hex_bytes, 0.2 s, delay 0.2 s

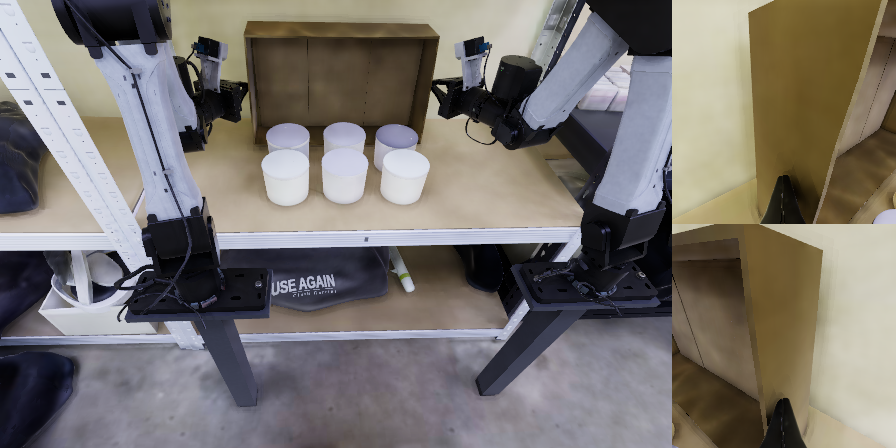R 228 346 764, -59 6 81, 81 2 59, 0. L -186 352 738, 49 6 87, 87 -4 -49, 0. Camera 970, 2 72 69, 100 -3 0

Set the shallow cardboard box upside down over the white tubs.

7FA8098038078027F1FFF7FB7F88048067F77FDFFF
